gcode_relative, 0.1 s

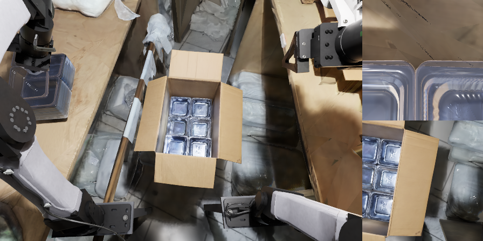R 275 -272 301, 46 2 -89, 2 -100 -1, 92. L 400 395 157, 4 60 -80, 99 8 12, 28. Camera 24 0 588, 41 -3 -91, -4 -100 2

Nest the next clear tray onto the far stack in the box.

T2 G91 G1 X2.2 Y-8.5 Z6.8 A0.0 B-0.9 C-1.2 S0.0
